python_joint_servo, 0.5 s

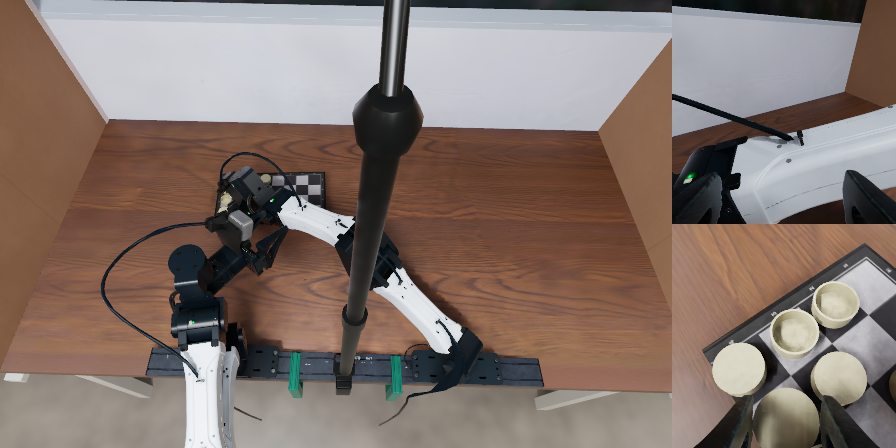R joints 55 152 131 -21 0 0, 400 303 80, 44 60 -67, 81 -59 0, 29. L joints 12 17 24 -8 50 -6, 203 156 320, 77 -63 -1, -63 -77 9, 58. Camera -196 21 996, 51 1 -86, 3 -100 1
right.servo_j([0.952, 2.660, 2.285, -0.359, -0.007, 0.008])
right.gripper.move(0.029)
left.servo_j([0.204, 0.295, 0.413, -0.139, 0.872, -0.103])
left.gripper.move(0.058)

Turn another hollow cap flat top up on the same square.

right.servo_j([0.952, 2.678, 2.280, -0.348, -0.023, 0.012])
right.gripper.move(0.024)
